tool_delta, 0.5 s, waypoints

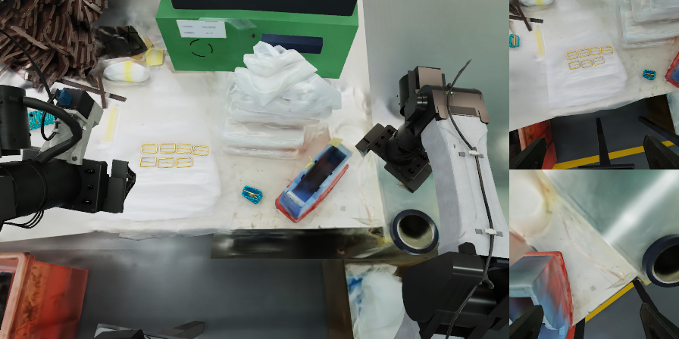R 275 611 264, 4 100 5, 70 1 -72, 92. L -230 433 176, 9 88 47, 98 -1 -17, 91. Camera 743, 0 92 39, 100 0 0

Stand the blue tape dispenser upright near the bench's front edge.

R407403494498503496501 L500500500500500500501
